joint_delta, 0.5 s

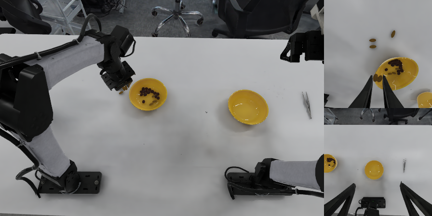R joints -14 78 99 -85 -7 -12, 276 -356 322, 47 1 -88, 0 -100 -1, 92. L joints -25 105 80 -57 1 -62, 332 151 95, 12 -7 -99, 60 -79 12, 19. Camera -81 2 715, 46 1 -89, 1 -100 -1

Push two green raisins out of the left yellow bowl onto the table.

R500500500500500500501 L568522430540492670499
